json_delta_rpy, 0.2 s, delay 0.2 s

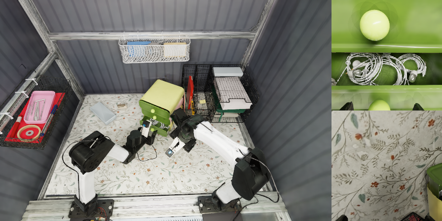R 262 -132 141, 19 12 -98, 68 70 22, 76. L 397 26 56, 81 -49 -31, -51 -86 0, 56. Camera -115 -48 877, 63 -2 -78, -3 -100 0

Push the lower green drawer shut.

{"right": {"grip": 0.85}, "left": {"position": {"x": 11.7, "y": -6.8, "z": -0.3}, "rotation": {"roll": -0.1, "pitch": 0.3, "yaw": 0.2}, "grip": 0.62}}
